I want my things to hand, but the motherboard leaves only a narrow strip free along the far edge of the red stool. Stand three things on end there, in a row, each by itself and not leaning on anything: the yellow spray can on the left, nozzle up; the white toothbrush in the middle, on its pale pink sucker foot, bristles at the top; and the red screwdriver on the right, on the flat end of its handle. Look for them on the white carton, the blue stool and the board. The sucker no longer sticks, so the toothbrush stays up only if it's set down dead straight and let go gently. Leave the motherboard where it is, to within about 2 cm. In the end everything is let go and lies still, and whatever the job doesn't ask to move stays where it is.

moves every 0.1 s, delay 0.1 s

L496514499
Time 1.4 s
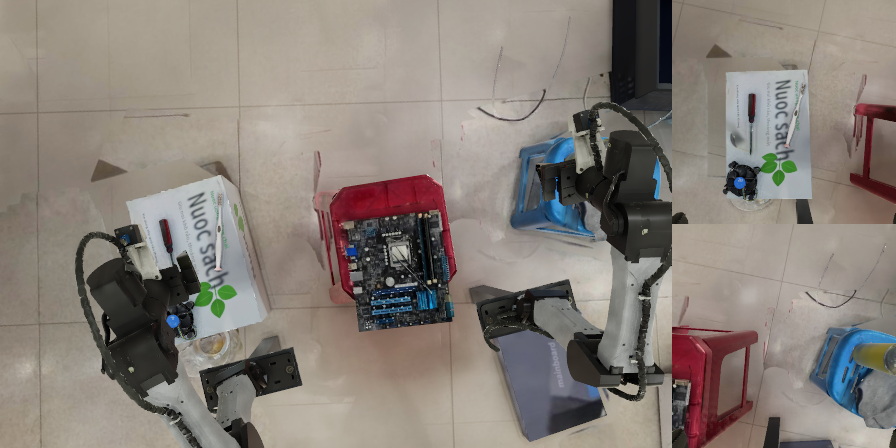C588 R599762287490588546598500522093 L425760244486587547596501527093

L492529497
L491533496
L490531498503501501500
L490528502506503502500
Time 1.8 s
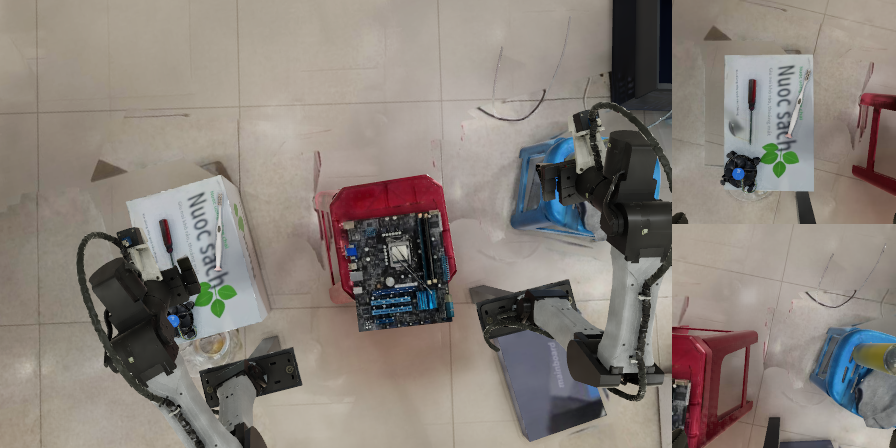C588 R599762287490588546598500522093 L423770242487590542596500529093

L489532502506503502500
L492521504505503502500
L491520505506503502500
L490523505506503502500
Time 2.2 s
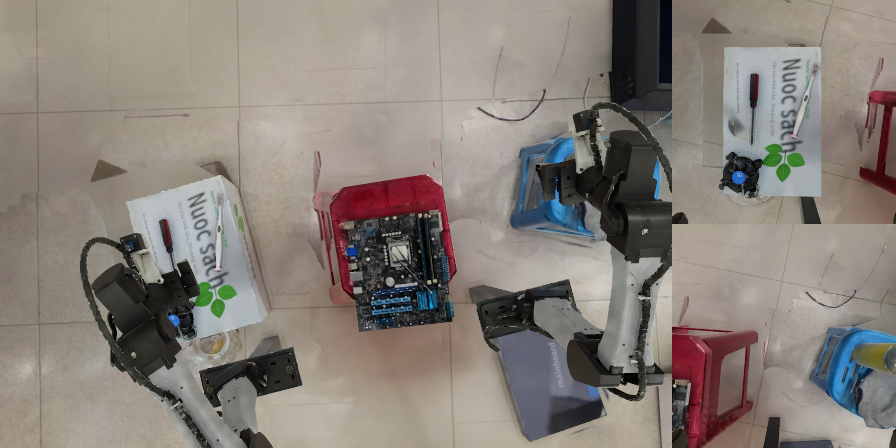C588 R599762287490588546598500522093 L420783240487590542595500530093

L489533501505503501500
L493523503505503501500
L492522505506504502486
L491523505506504503486
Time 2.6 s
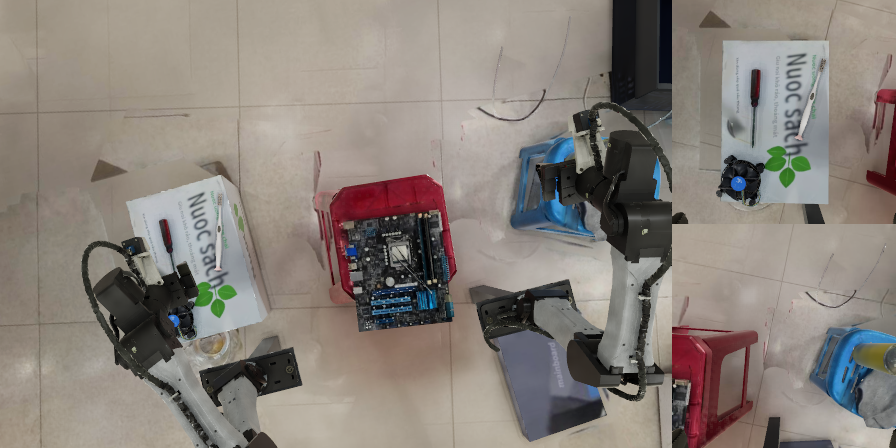C588 R599762287490588546598500522093 L417795239487590542595500530090

L489532502505503502492
L492523503505503501500
L490523505505504502482
L489526506506504502482
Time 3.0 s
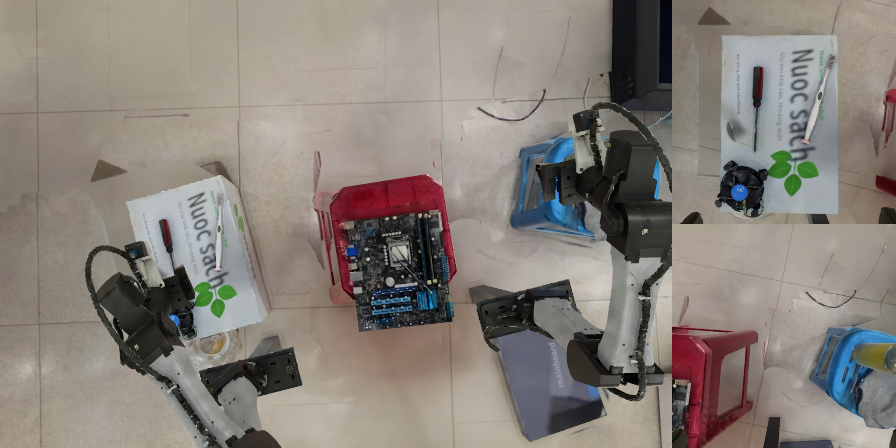C588 R599762287490588546598500522093 L414805237487589543595500530080

L488537503504503501491
L492528503503503500500
L490525505504504501482
L488526506506504502482
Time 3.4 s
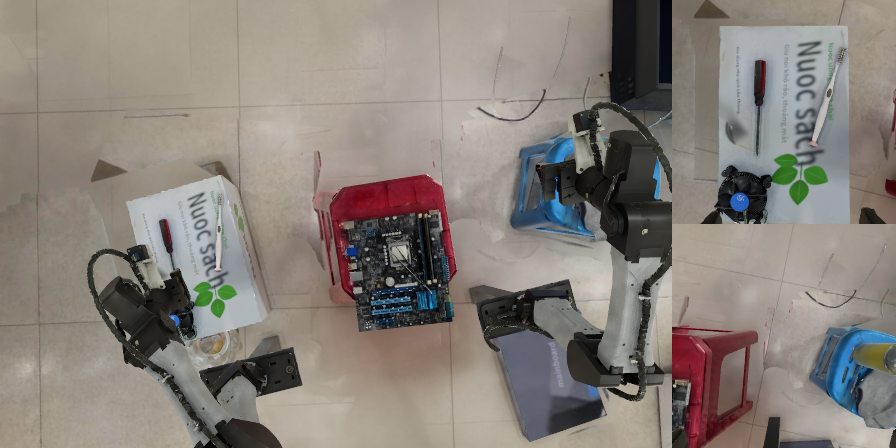C588 R599762287490588546598500522093 L411817236487589543596499529059

L488536502505503501491
L492528502504503501500
L490526505505504502500
L487526507506504503500
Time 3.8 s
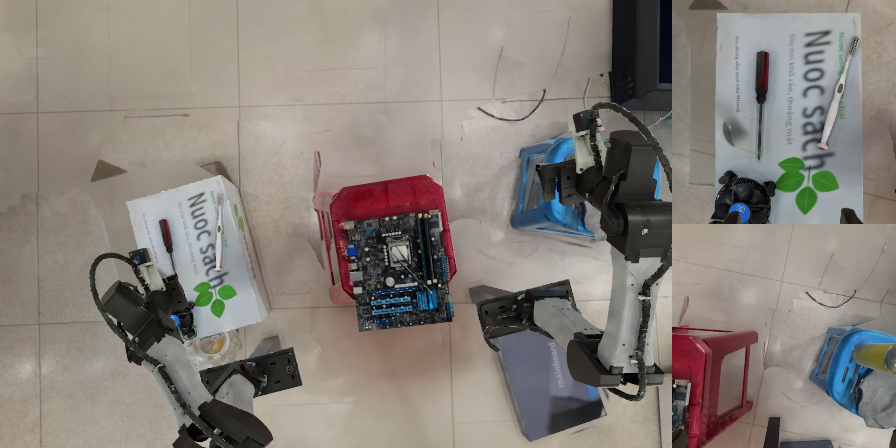C588 R599762287490588546598500522093 L409827234488589543596498529046

L487536503505503501500
L491527503504503501500
L489525505505503502500
L487525507506504503500
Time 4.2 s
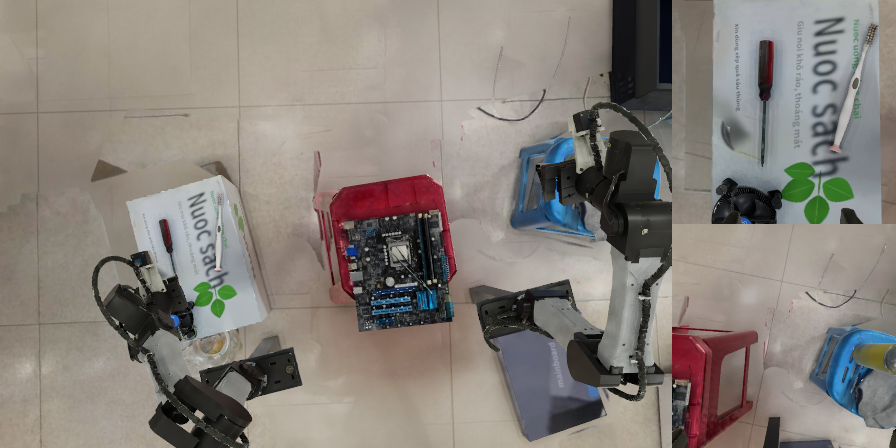C588 R599762287490588546598500522093 L406839233489589544596498529046

L488531504505503502500
L492528502504503501500
L492520505505504502500
L491514506505503503500
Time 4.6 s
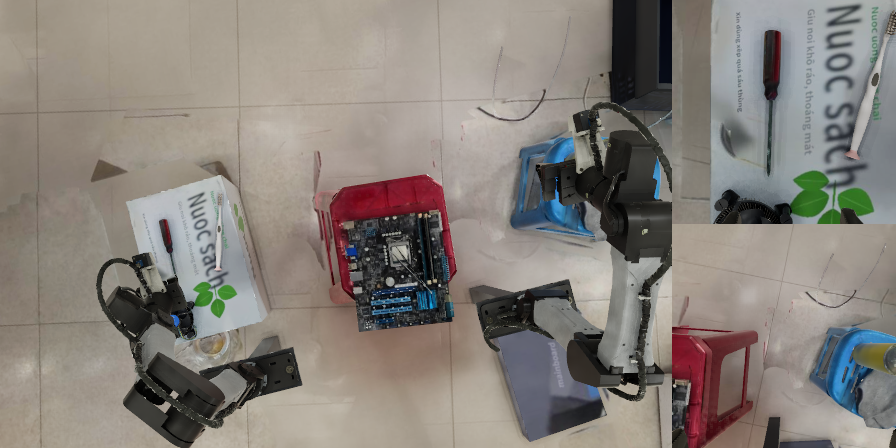C588 R599762287490588546598500522093 L403850233489589545596498529046

L494514505504503502500
L497512504504503501500
L499510503503503500500
L500509502503502500500
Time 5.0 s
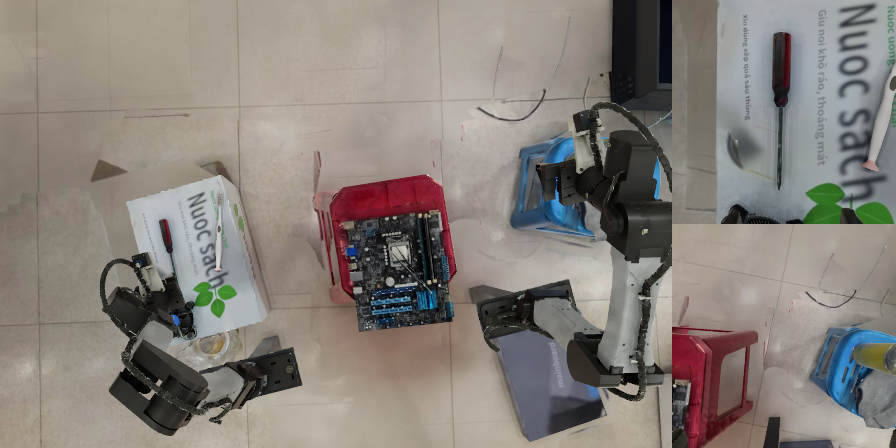C588 R599762287490588546598500522093 L401855233487588546596500528046

L501509502503502499500
L502509501502502499500
L502509501502502498500
L502507501502502498500
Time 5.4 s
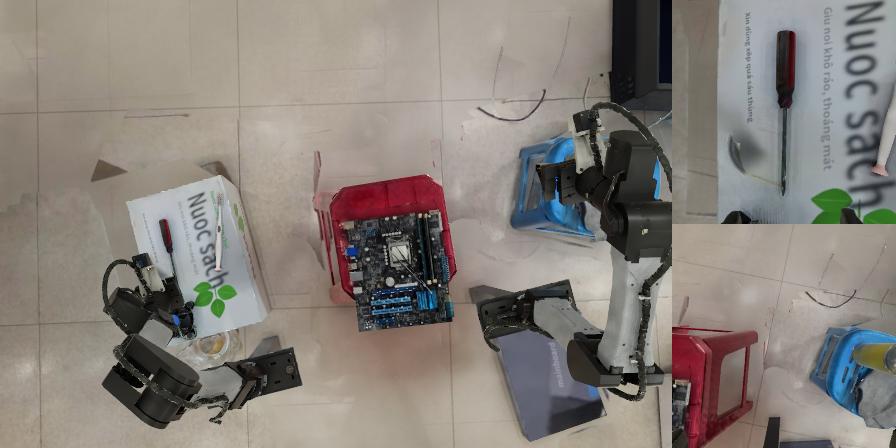C588 R599762287490588546598500522093 L400857233486587547596500528046

L503505501502502498500
L503502502502502498500
L503500503502502499500
L504501502502502498500
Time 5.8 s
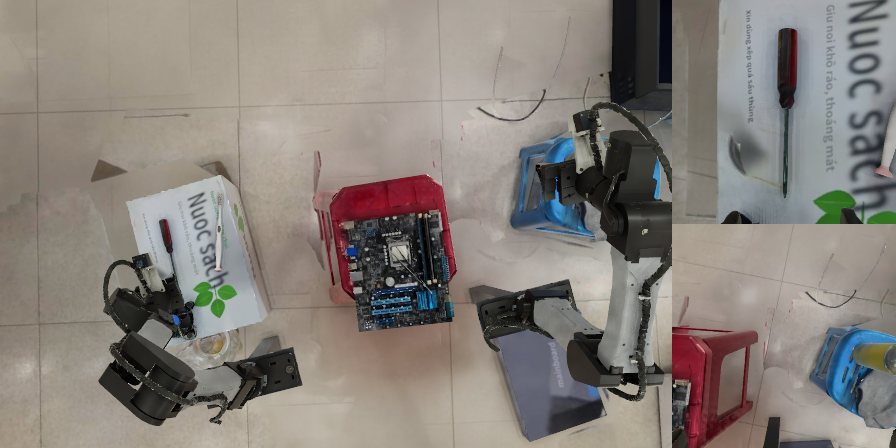C588 R599762287490588546598500522093 L399858233486587547596501528046

L504501502502502498500
L504501501501502498500
L503501500
L502501500
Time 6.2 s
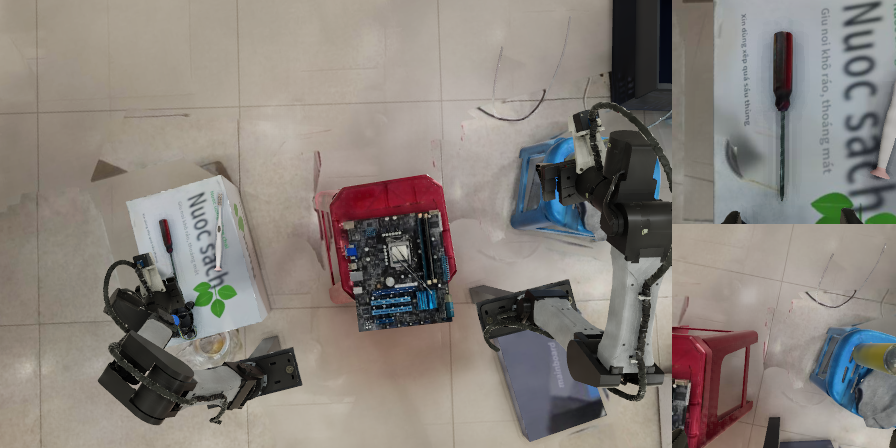C588 R599762287490588546598500522093 L400858234487587548597499526046

hold
hold
hold
hold
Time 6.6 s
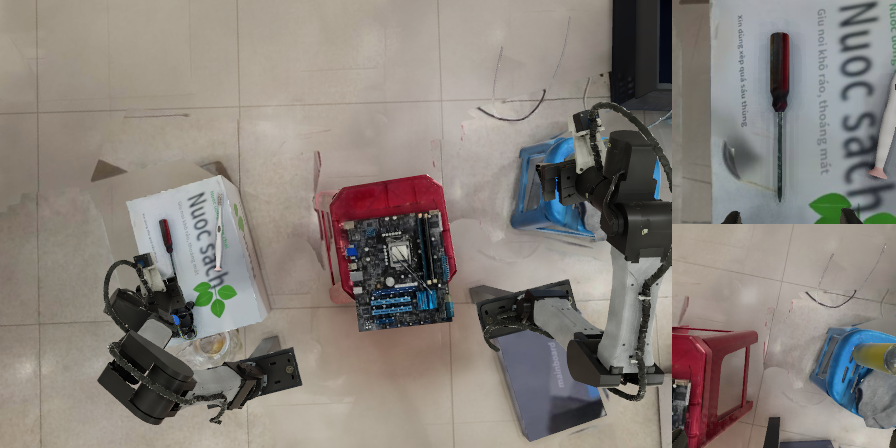C588 R599762287490588546598500522093 L400859234488586549597499526046

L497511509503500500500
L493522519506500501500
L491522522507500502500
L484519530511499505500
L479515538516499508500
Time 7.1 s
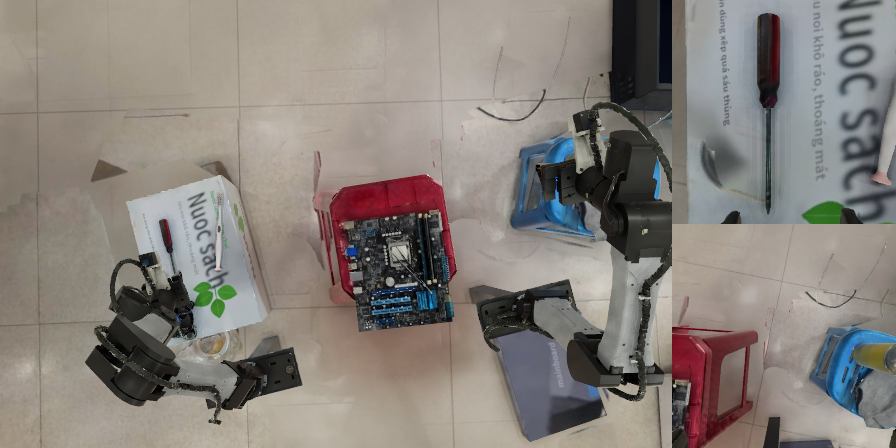C588 R599762287490588546598500522093 L401868235492587549597495525046

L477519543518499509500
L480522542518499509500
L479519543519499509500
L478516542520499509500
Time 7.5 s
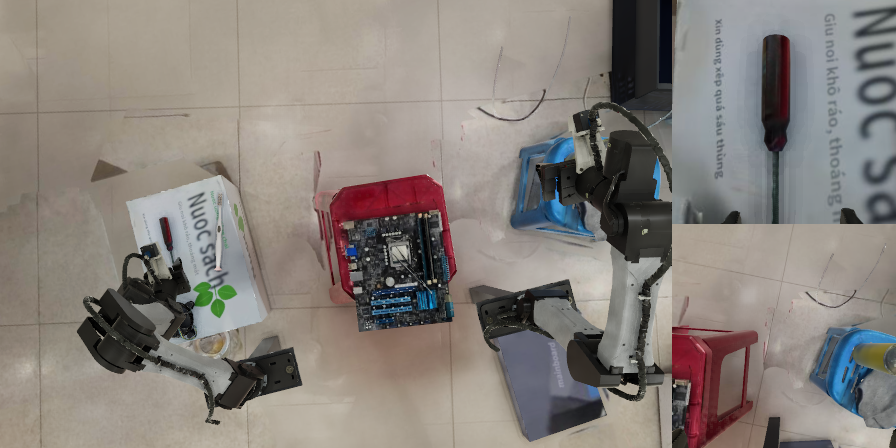C588 R599762287490588546598500522093 L398879243489580558597495525046

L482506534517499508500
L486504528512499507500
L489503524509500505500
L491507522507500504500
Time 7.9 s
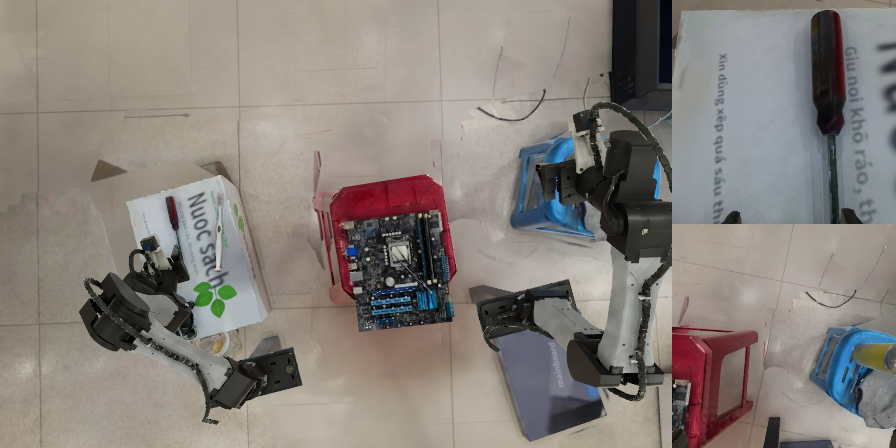C588 R599762287490588546598500522093 L394885251485572567597497525046

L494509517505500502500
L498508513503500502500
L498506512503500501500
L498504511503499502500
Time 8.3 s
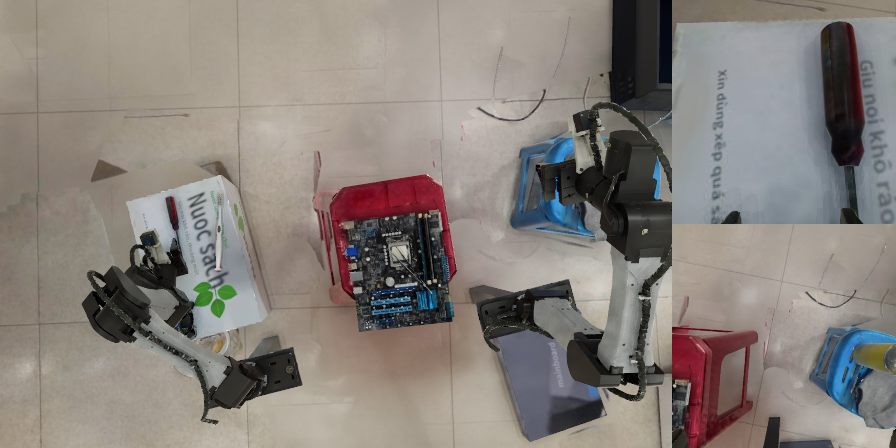C588 R599762287490588546598500522093 L392889254484570569597498525046

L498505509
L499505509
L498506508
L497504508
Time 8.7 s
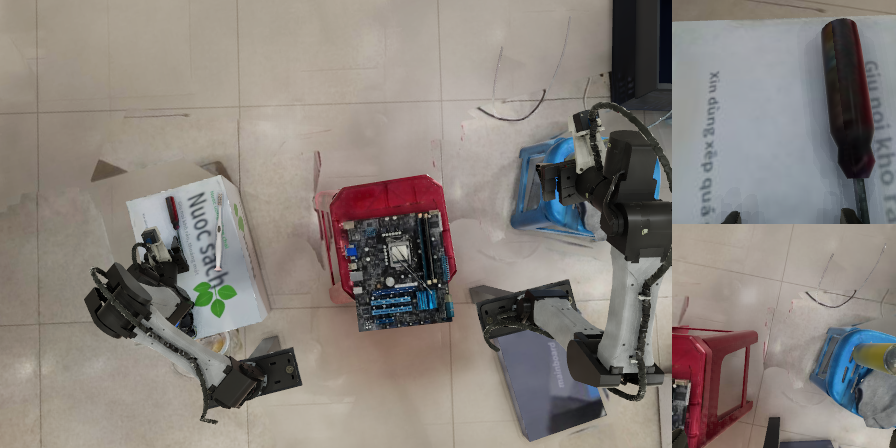C588 R599762287490588546598500522093 L392892256484569570597498525046

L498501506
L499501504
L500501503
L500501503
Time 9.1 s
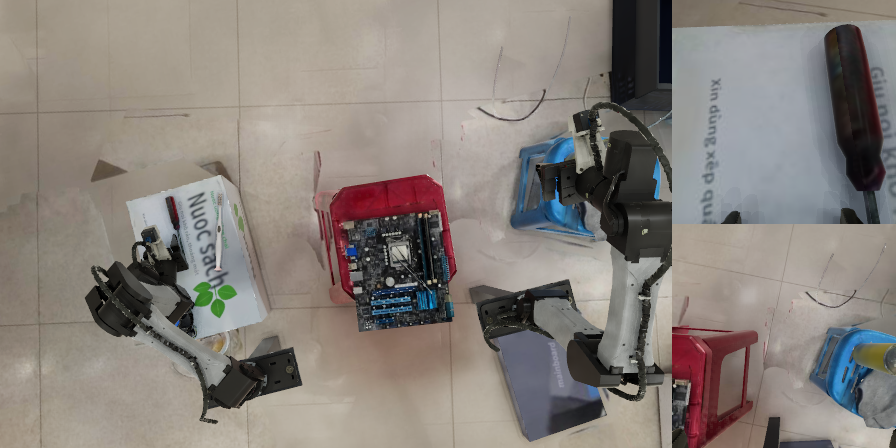C588 R599762287490588546598500522093 L392892257483568571597498525046

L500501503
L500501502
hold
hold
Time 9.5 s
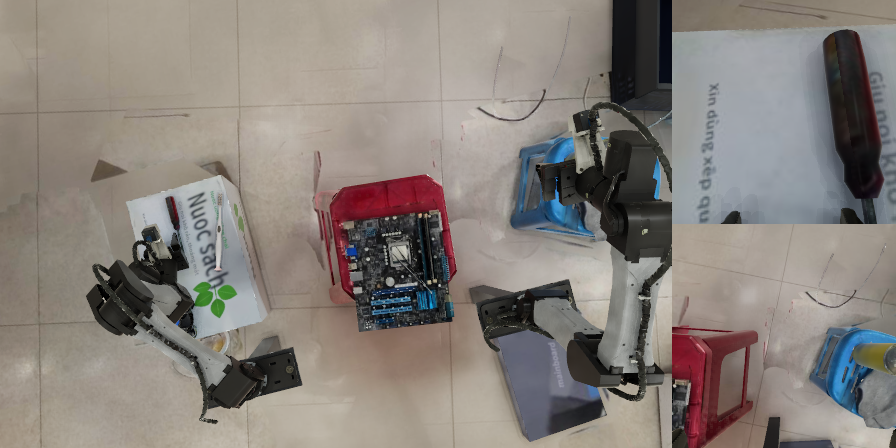C588 R599762287490588546598500522093 L392892258483568571597499525046

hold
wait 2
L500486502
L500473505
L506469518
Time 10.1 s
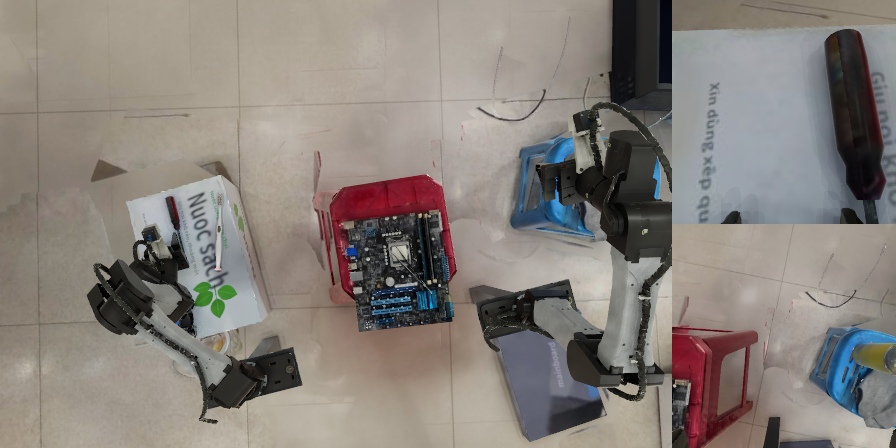C588 R599762287490588546598500522093 L392892258482568571597499526046

L507468532501499501500
L505476534
L503490527
L497499521501496500500
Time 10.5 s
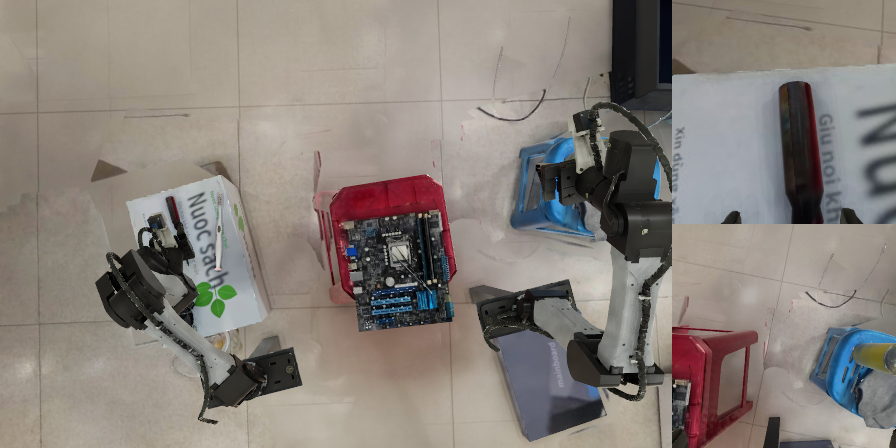C588 R599762287490588546598500522093 L398887265484569570597498523046

L494502519501496501500
L498507514501497500500
L503510508
L501509504
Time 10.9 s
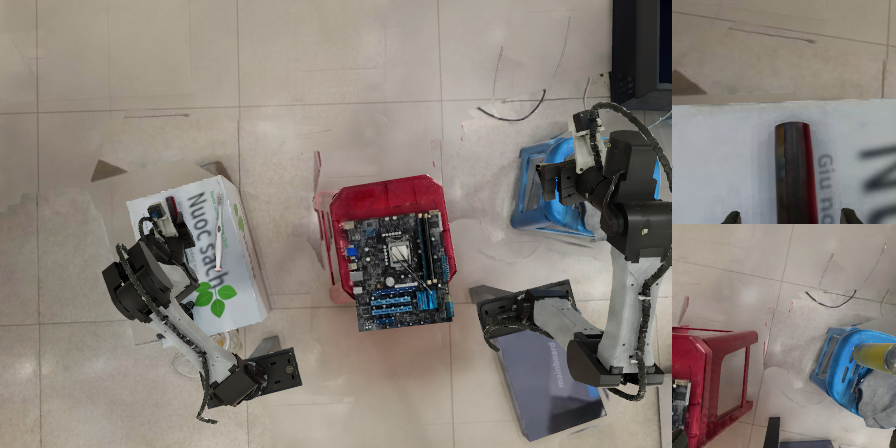C588 R599762287490588546598500522093 L397888271482568571597499526046

L497506504
L496504505
L497505505
L498506505
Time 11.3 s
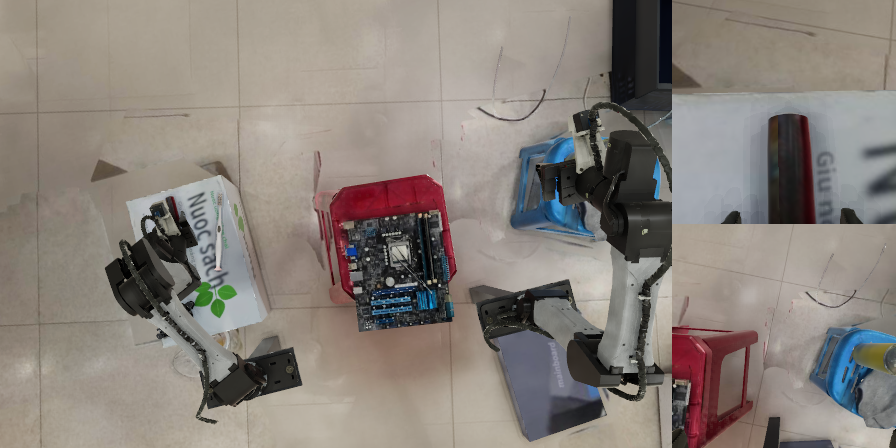C588 R599762287490588546598500522093 L397891271482569570596498527046

L498503505
L498500504
hold
hold
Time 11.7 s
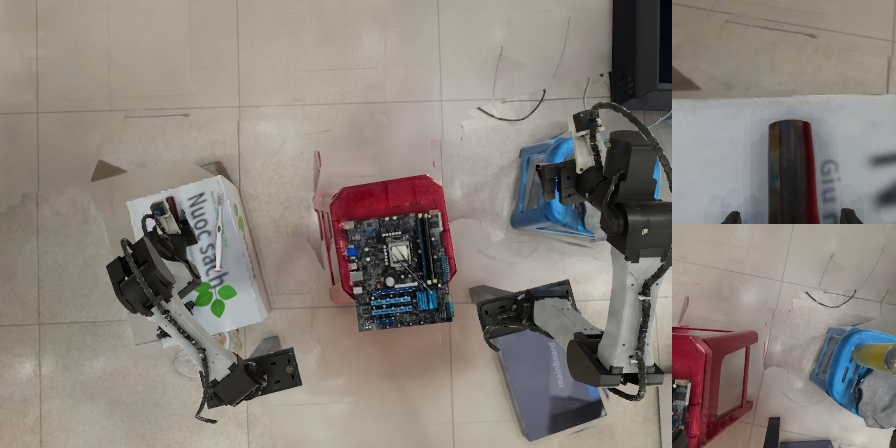C588 R599762287490588546598500522093 L397892272481568570596499527046

hold
L500500500500500500495
L500500500500500500495
L500500500500500500490
L501500500500500500490
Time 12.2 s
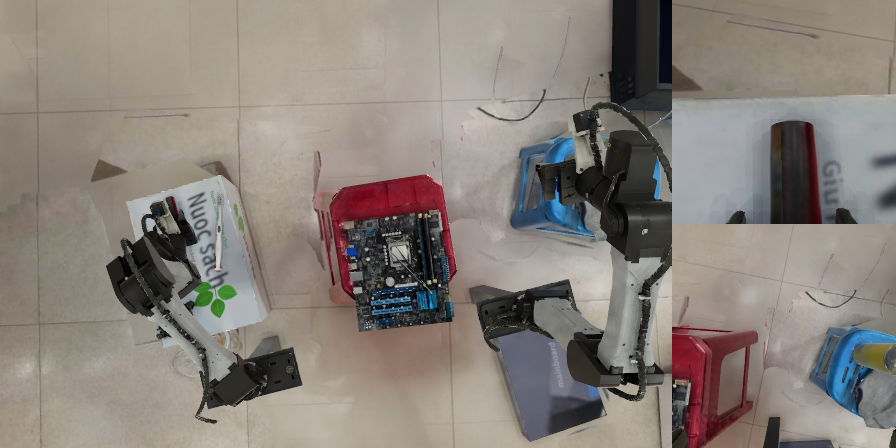C588 R599762287490588546598500522093 L396892272481568570596499528040

L501501500500500500490
L501501500500500500490
L501500500500500500490
L501500500500500500490
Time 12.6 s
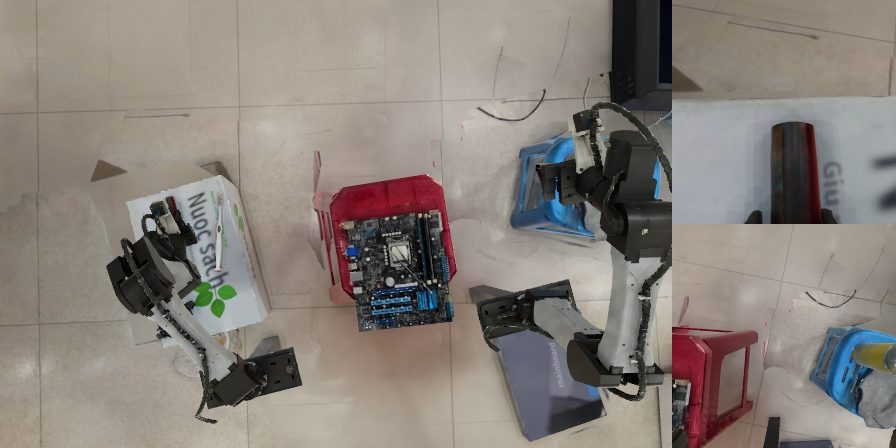C588 R599762287490588546598500522093 L396892273480568571596499528027

L501500499499500500490
L500500499499500500490
L500500499500500500495
L500500499500500500495
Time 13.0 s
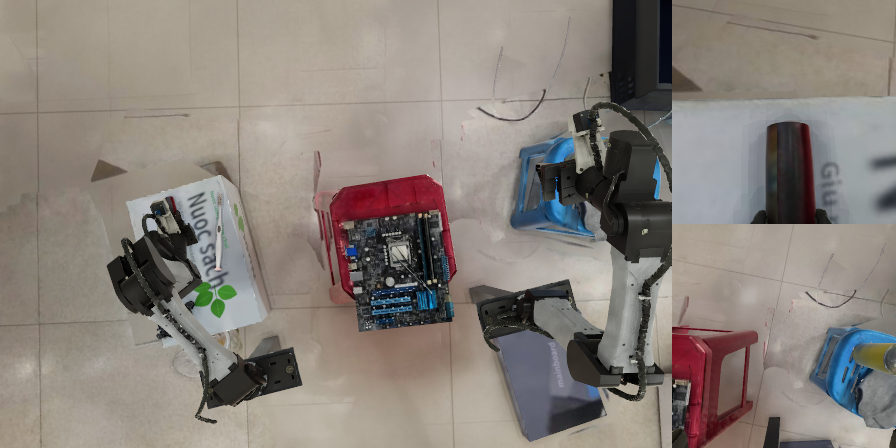C588 R599762287490588546598500522093 L397892273480568571596499528022

L500492499500500500495
L500484499500500500505
L500470500
L497456503
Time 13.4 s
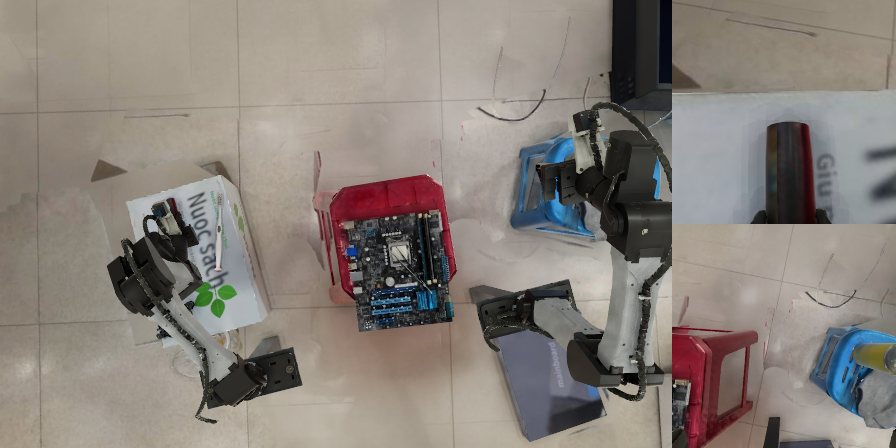C588 R599762287490588546598500522093 L398892271481569570596498528022

L493459508
L490468512504500503500
L492482509503500503500
L496490505
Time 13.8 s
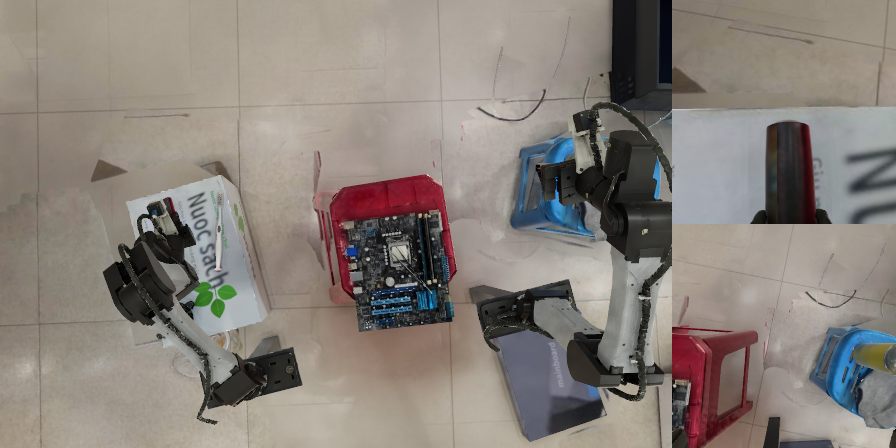C588 R599762287490588546598500522093 L398884271481570569596498528022

L495489506
L494487507503500502500
L494487507503500502500
L495488506503500502500
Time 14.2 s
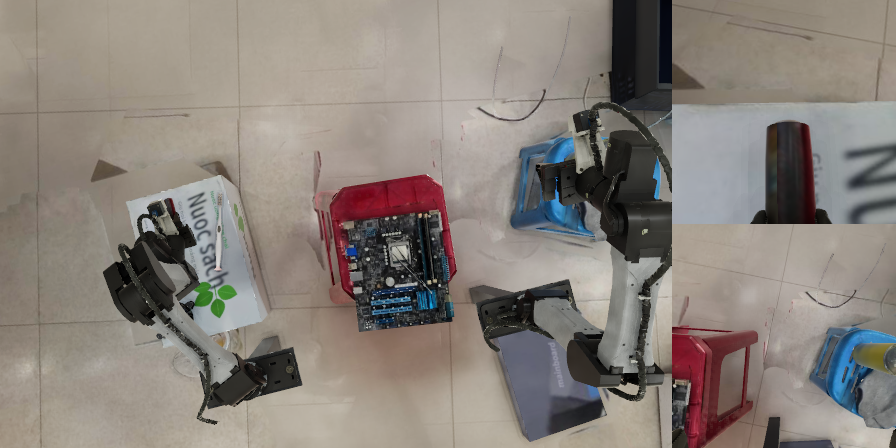C588 R599762287490588546598500522093 L398884271482570569596498528022

L496491505
L498496502
hold
hold
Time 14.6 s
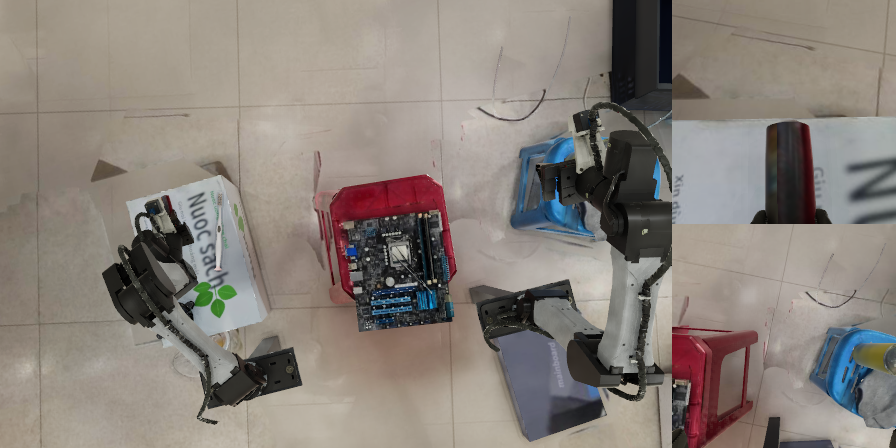C588 R599762287490588546598500522093 L397882272481569570596499528022

L510484503
L521468506
L536454512498498497500
L543448517496496495500
L546453514491492490500
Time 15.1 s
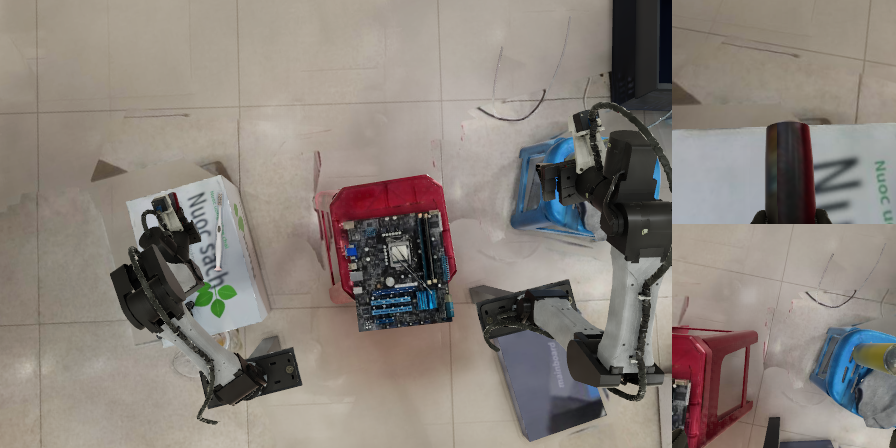C588 R599762287490588546598500522093 L405871275482569571597498526022

L547463506485488485500
L547472498480485480500
L548477493476484478500
L548478493474483478500
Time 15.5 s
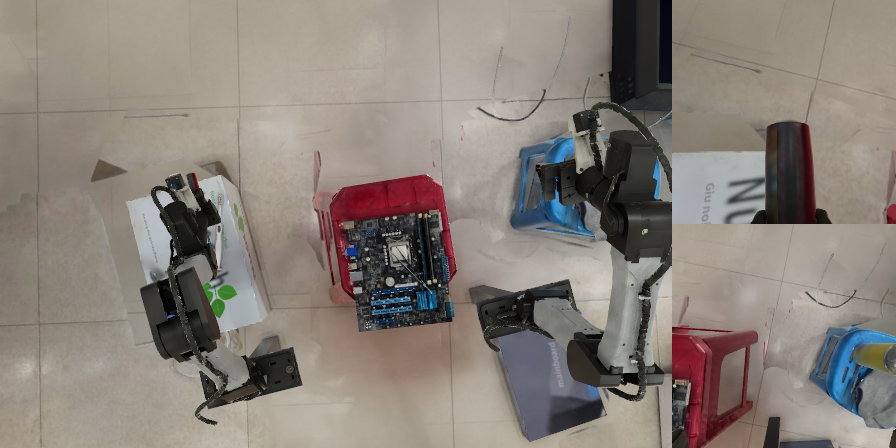C588 R599762287490588546598500522093 L420853283487572568595490529022

L549477492473483478500
L551478489472483478500
L552479486471483479500
L553479484471483480500
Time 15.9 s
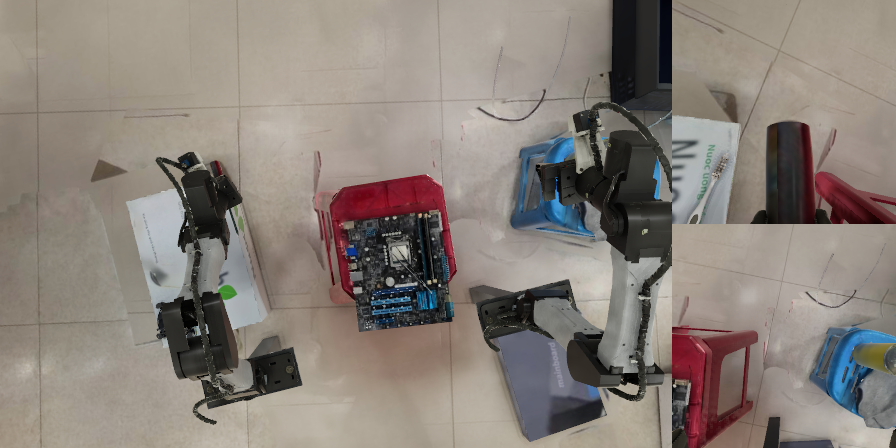C588 R599762287490588546598500522093 L438839289498585553587475543022

L555477483472484480500
L551482482473485482500
L547488480474486484500
L543496479475488485500
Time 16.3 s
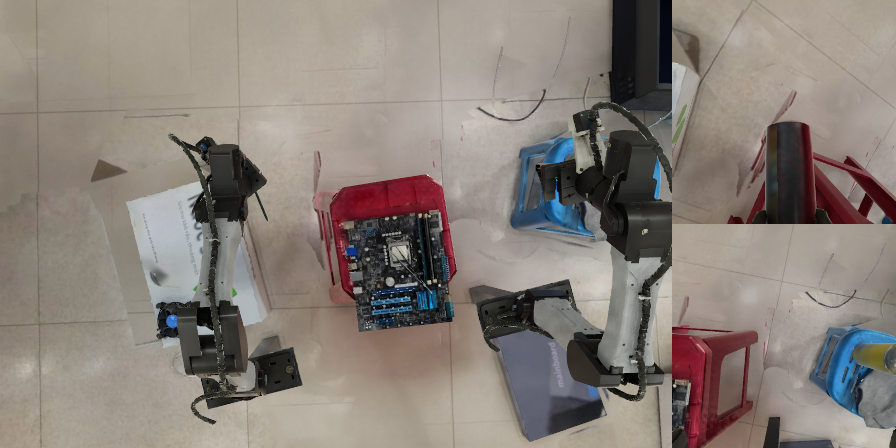C588 R599762287490588546598500522093 L455827291508592539576469557022

L542502478475489486500
L543503480475489486500
L544500484477490487500
L545499485477490487500
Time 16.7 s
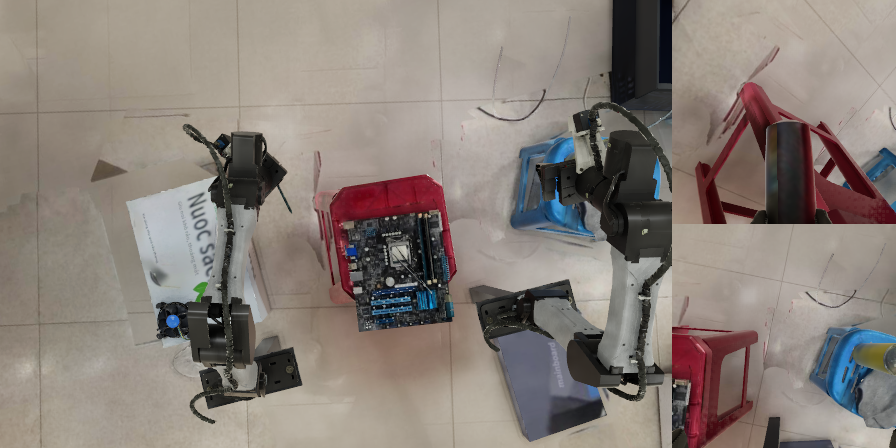C588 R599762287490588546598500522093 L468822290518595526567469568022

L546499484477490487500
L545500484477490488500
L545502483477490488500
L546503482477491488500
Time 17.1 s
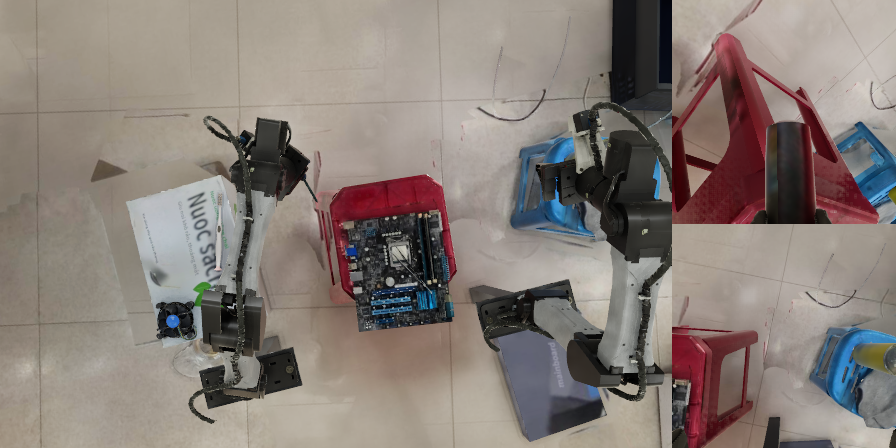C588 R599762287490588546598500522093 L483818291529594516557470576022

L546503481477491488500
L547504482477491488500
L547505482477490489500
L547505482477490489500
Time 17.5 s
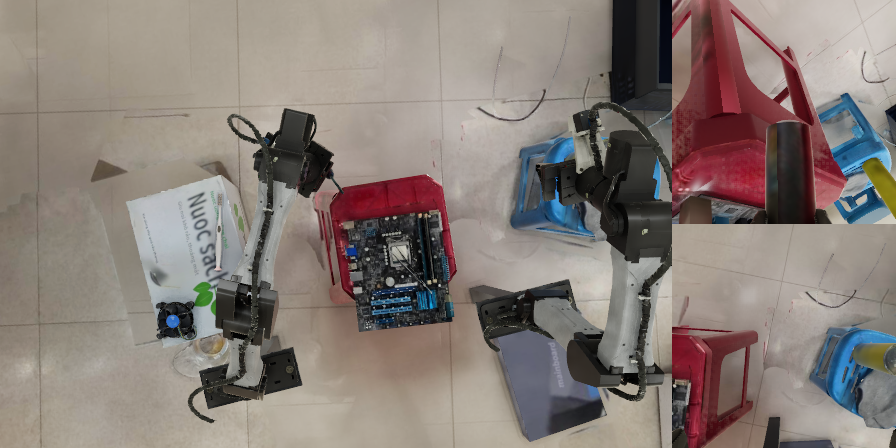C588 R599762287490588546598500522093 L496816290538592508550473582022

L547506482476490489500
L547507482476491489500
L548507483476491489500
L533508483480493492500
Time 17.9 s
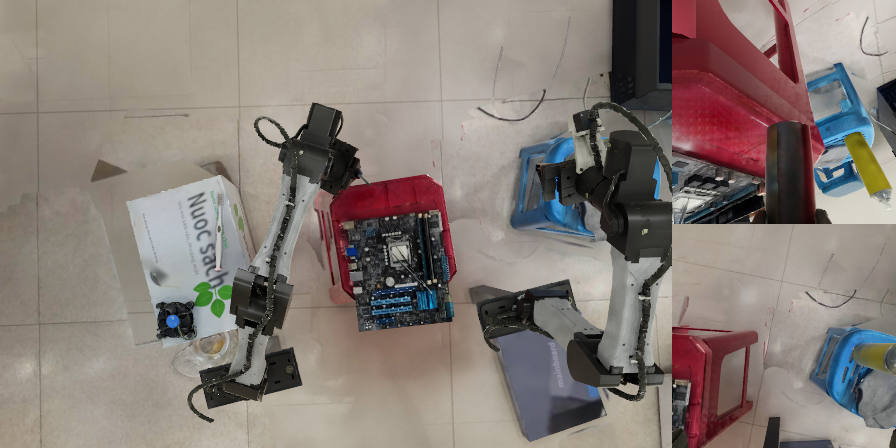C588 R599762287490588546598500522093 L513815288550587498539479590022

L533508484481493493500
L535507485481493493500
L543508487480492492500
L536510486482494494500
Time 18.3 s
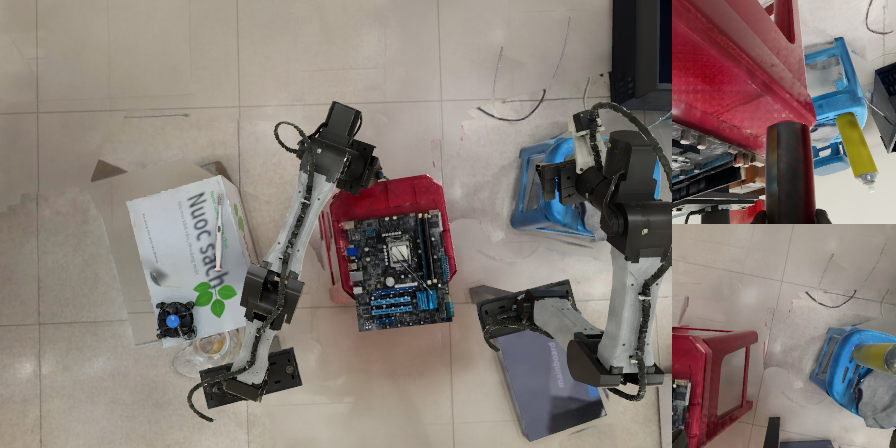C588 R599762287490588546598500522093 L524814287557582493532485593022

L536511485483495495500
L534510489485496496500
L535510492487496497500
L532512490488497498500
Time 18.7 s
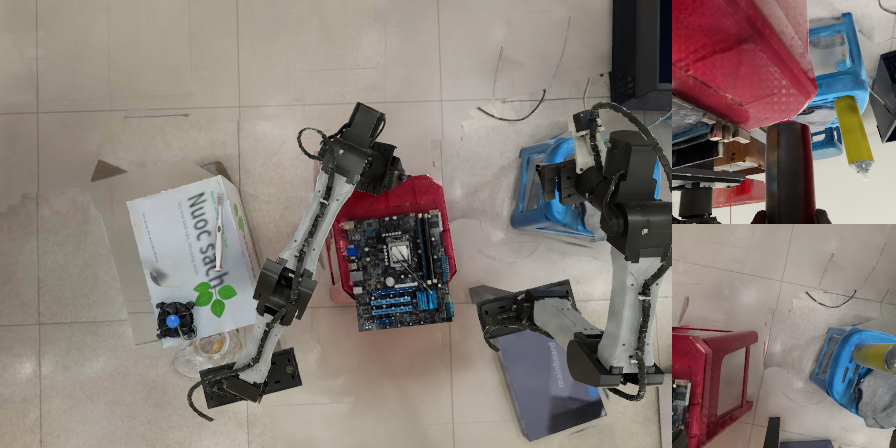C588 R599762287490588546598500522093 L535814286562577489528491596022

L524513488488497499500
L517516490489498500500
L513517493491498500500
L511519493491499500500
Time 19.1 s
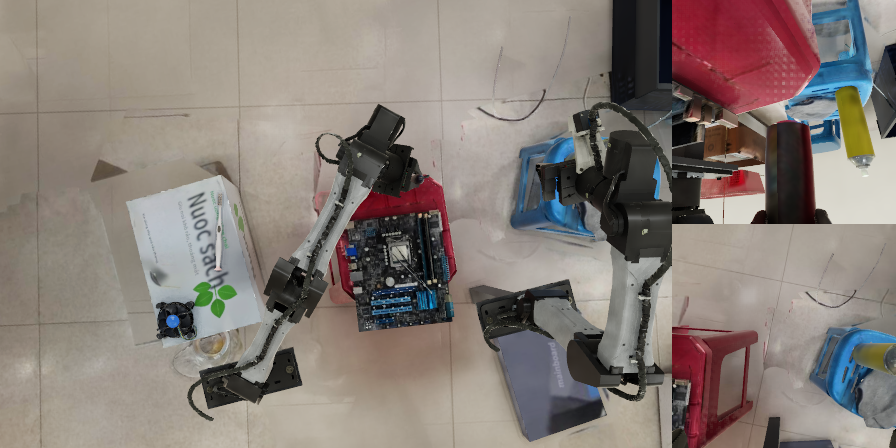C588 R599762287490588546598500522093 L543814284564576487526494596022

L510520491491499501500
L510520491492500501500
L510520492492500501500
L510518492493500500500
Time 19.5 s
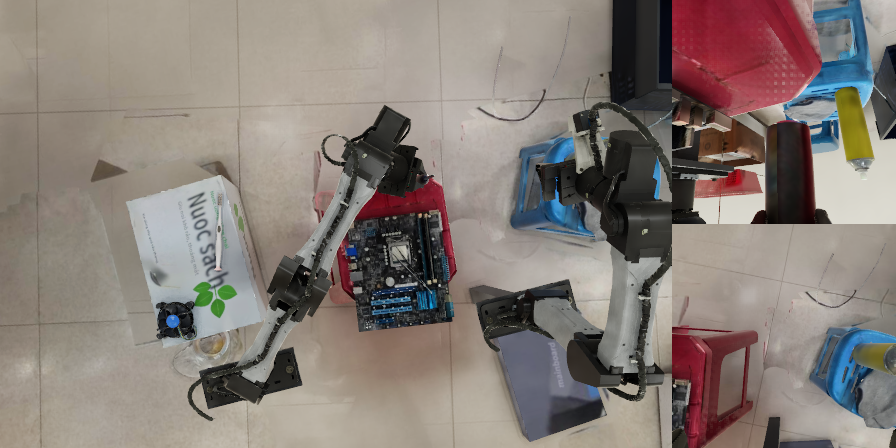C588 R599762287490588546598500522093 L546816284564575487525496597022

L508517493493500500500
L505516493493500501500
L503517492492500501500
L502517491492500502500
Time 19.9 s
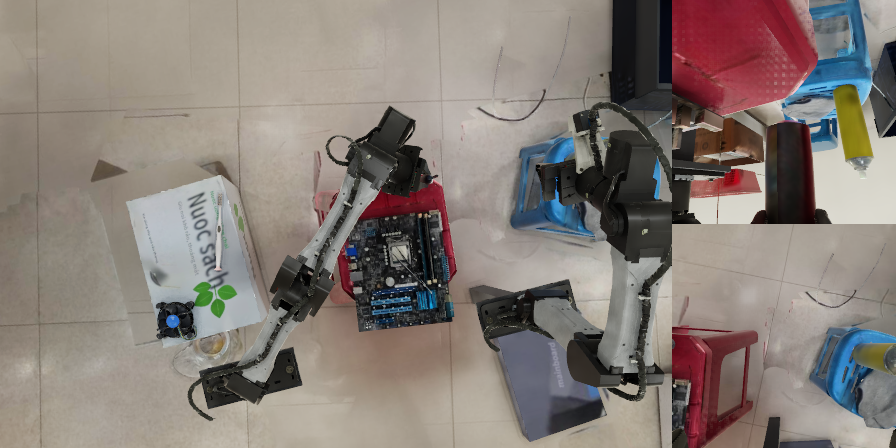C588 R599762287490588546598500522093 L548817284565575487525495597022

L502516492492500501500
L501515492493501501500
L501515492493501501500
L501513492493501501500
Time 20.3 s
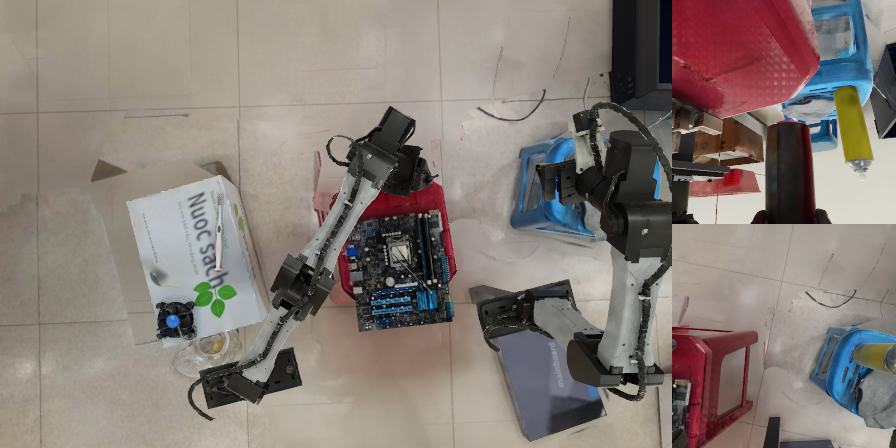C588 R599762287490588546598500522093 L548818284565575486525496597022

L501507493495500501500
L500501495
L500497497
L499497498
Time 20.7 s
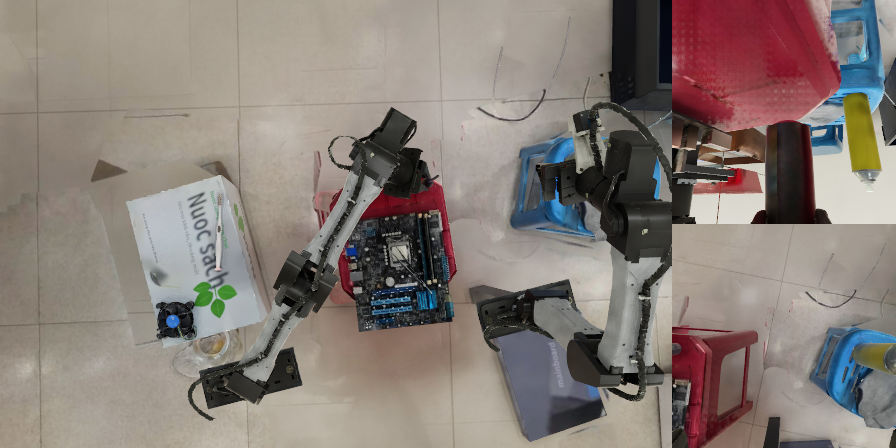C588 R599762287490588546598500522093 L549822283564575483525501597022

L498497499
L498498499
L498498499
L499496500
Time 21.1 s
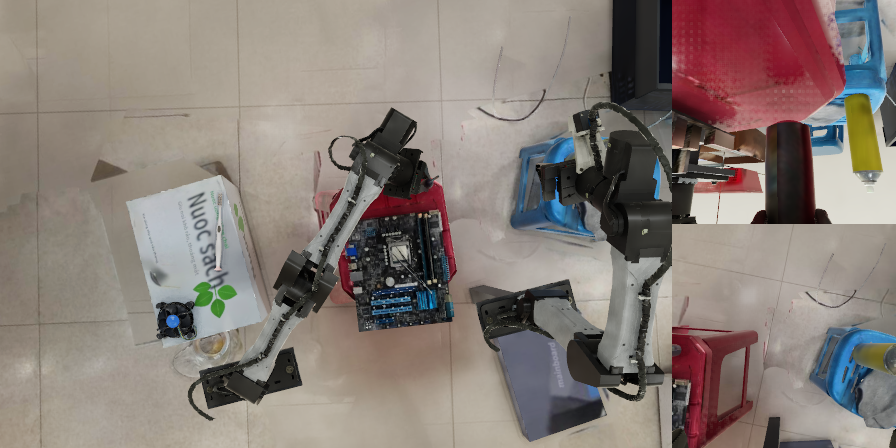C588 R599762287490588546598500522093 L549822282564575482525502597022

L500493502
L500492502
L500493502
L501495500
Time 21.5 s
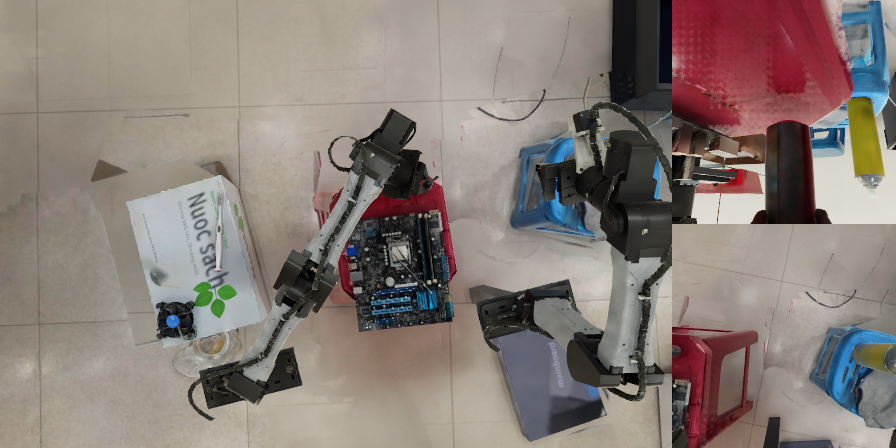C588 R599762287490588546598500522093 L548823282564575481525503597022

L501499498
L501502497
L503506498
L504508499
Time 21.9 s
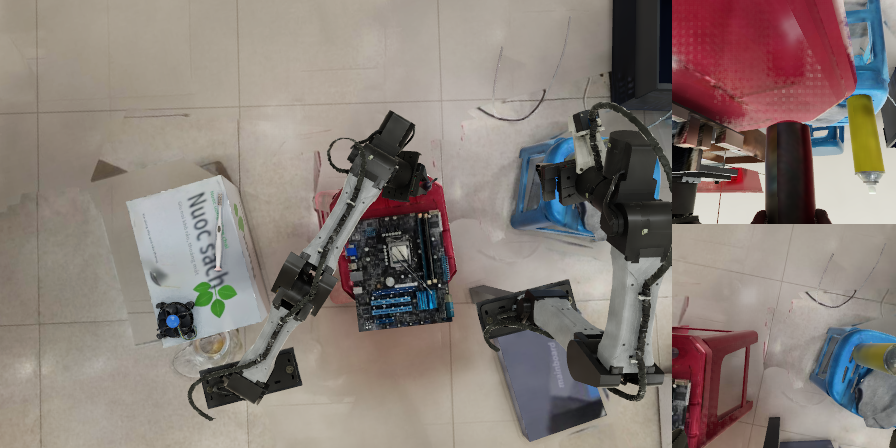C588 R599762287490588546598500522093 L548822281564575482525503597022

L504507499
L503506500
L502504501
L502502502
